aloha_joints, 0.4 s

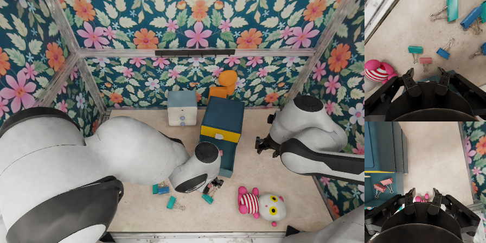R joints -28 -33 -17 -165 -20 138 4, 339 -285 213, 12 -4 -99, -32 -95 0, 51. L joints -22 9 14 -148 8 167 110, 281 -39 99, 16 -12 -98, 63 78 0, 67. Camera -51 77 889, 65 -1 -76, -3 -100 -1
[-0.385, 0.157, 0.236, -2.576, 0.134, 2.923, 1.927, 0.79, -0.485, -0.578, -0.298, -2.888, -0.349, 2.405, 0.062, 0.60]

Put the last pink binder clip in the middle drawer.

[-0.376, 0.171, 0.228, -2.568, 0.120, 2.932, 1.951, 0.79, -0.485, -0.578, -0.298, -2.888, -0.349, 2.405, 0.062, 0.60]
